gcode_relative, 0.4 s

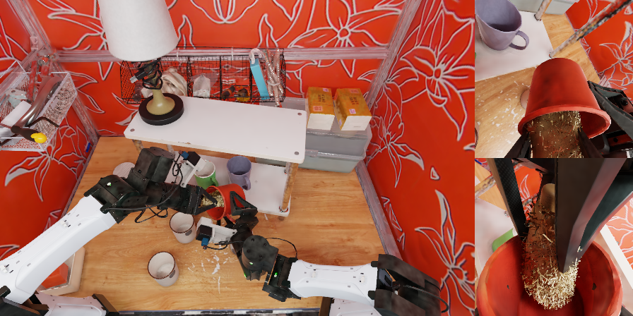R 247 -26 247, 93 38 2, 16 -44 88, 78. L 245 24 269, 24 -73 -63, -52 -65 55, 42. Camera -126 -55 882, 64 0 -76, -1 -100 -1

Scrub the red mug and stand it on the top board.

T1 G91 G1 X-0.1 Y0.4 Z-0.1 A0.0 B0.0 C0.0 S67.8
T2 G91 G1 X0.4 Y-1.6 Z1.3 A-9.9 B36.9 C21.4 S32.2
